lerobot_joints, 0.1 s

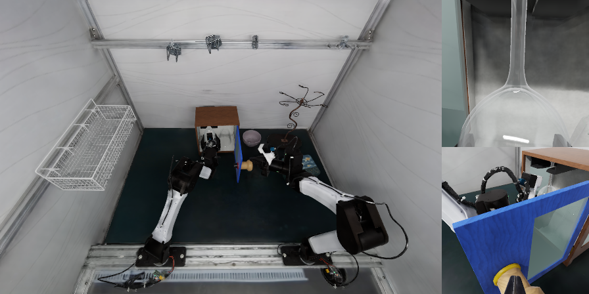R joints 14 83 44 19 -44 -13, 358 -92 206, 48 84 -24, 87 -50 0, 0. L joints -26 145 83 71 -32 3, 595 117 114, 98 12 13, 11 -99 4, 66. Camera -130 65 883, 64 -1 -77, -1 -100 1
{"right_j1.pos": 14.2, "right_j2.pos": 83.1, "right_j3.pos": 44.2, "right_j4.pos": 18.9, "right_j5.pos": -44.2, "right_j6.pos": -13.5, "right_grip.pos": 0, "left_j1.pos": -26.3, "left_j2.pos": 144.9, "left_j3.pos": 83.0, "left_j4.pos": 70.9, "left_j5.pos": -32.2, "left_j6.pos": 3.1, "left_grip.pos": 69}

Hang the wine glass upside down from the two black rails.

{"right_j1.pos": 14.2, "right_j2.pos": 83.1, "right_j3.pos": 44.2, "right_j4.pos": 18.9, "right_j5.pos": -44.2, "right_j6.pos": -13.5, "right_grip.pos": 0, "left_j1.pos": -25.4, "left_j2.pos": 148.2, "left_j3.pos": 87.8, "left_j4.pos": 68.0, "left_j5.pos": -31.3, "left_j6.pos": 4.1, "left_grip.pos": 63}
